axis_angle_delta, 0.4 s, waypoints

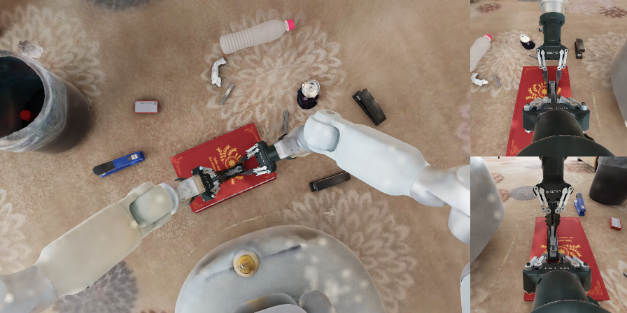R 365 -58 68, -6 71 -70, 100 8 0, 30. L 359 -11 99, 5 -59 -80, -100 -9 0, 9. Camera 333 -23 1120, 7 -3 -100, -31 -95 1

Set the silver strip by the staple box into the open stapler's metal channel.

right position: 0.0 0.0 0.0; rotation: -0.93 -0.19 -0.30 0.8; gripper: 0.0
left position: 0.1 -0.1 0.3; rotation: -0.12 -0.36 0.93 0.6; gripper: 0.0
